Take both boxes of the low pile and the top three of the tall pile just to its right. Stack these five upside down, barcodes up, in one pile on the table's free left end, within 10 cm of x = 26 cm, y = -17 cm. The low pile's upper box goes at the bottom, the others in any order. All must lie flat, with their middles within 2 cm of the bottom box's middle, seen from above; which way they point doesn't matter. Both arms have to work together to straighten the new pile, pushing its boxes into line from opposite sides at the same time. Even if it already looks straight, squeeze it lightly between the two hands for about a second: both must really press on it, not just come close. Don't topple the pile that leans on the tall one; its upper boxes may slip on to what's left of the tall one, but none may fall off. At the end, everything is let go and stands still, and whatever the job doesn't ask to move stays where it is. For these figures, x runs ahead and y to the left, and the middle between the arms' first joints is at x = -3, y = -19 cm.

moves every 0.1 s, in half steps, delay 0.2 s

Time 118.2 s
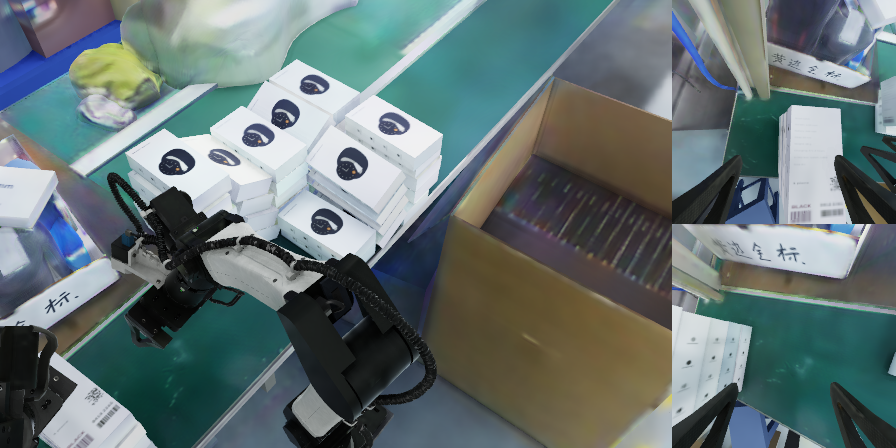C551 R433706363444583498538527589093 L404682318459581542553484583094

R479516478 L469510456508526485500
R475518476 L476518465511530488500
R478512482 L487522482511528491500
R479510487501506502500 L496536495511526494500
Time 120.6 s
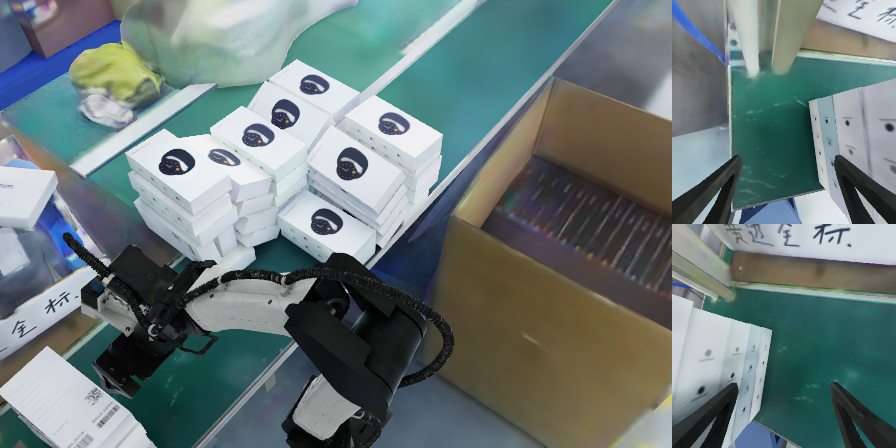C551 R424713349444583499538527588093 L396714305477586546563477574094

R498502504 L503494516507502502500
R500504503 L503498510
L502498506
hold
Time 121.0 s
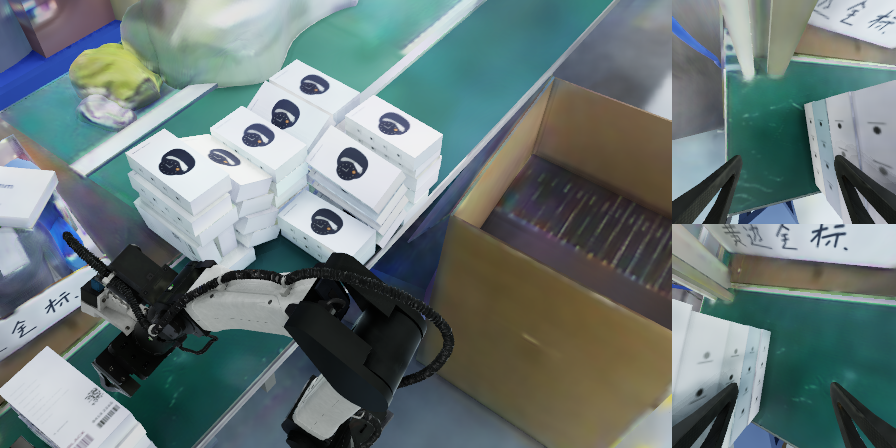C551 R423713350443582500539526588093 L396713307477584549564475573094

R500504500
R500504500
hold
hold
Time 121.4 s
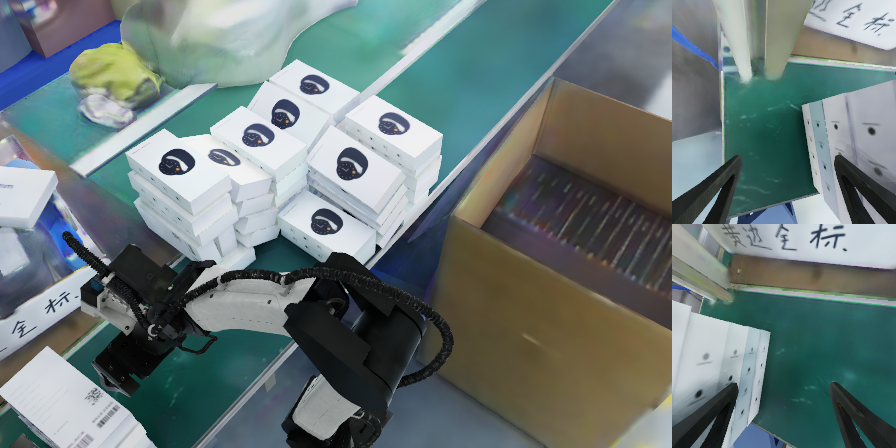C551 R423713350443582500539526588093 L396713307477584549564475573094

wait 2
R495500494 L504502505
R491500486 L507500512
R487500482 L510500518
R487498482 L507494521
